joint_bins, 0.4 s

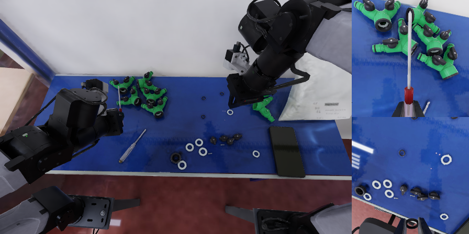R joints 25 102 93 -76 -11 6, 295 -130 152, -3 21 -98, 33 -92 -21, 14. L joints -29 58 31 -21 -10 -33, 266 203 99, 65 -15 -75, 5 -97 23, 10. Camera 58 0 549, 43 6 -90, 7 -100 -4

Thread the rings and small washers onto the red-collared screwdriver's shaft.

124 112 124 122 114 125 24 105 132 102 191 134 155 0
